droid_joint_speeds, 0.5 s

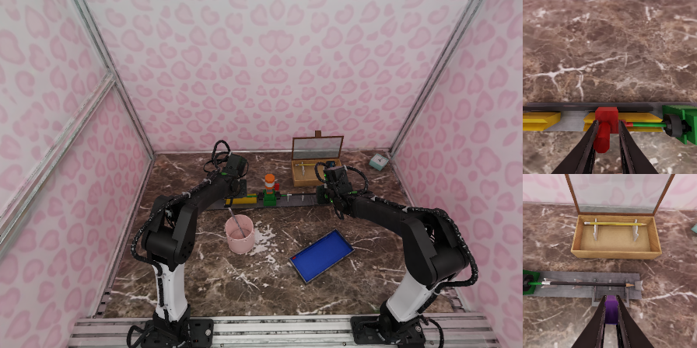R joints 20 100 61 -8 13 12, 438 -184 100, 69 2 -72, 3 -100 0, 14. L joints -21 114 82 -30 -11 -20, 460 160 82, 51 1 -86, 2 -100 0, 29. Camera -117 58 883, 63 0 -77, -1 -100 -1

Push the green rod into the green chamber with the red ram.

[0.00, 0.00, 0.00, 0.00, 0.00, 0.00, 1.00, -0.07, 0.05, 0.07, -0.04, -0.03, -0.06, 0.70]
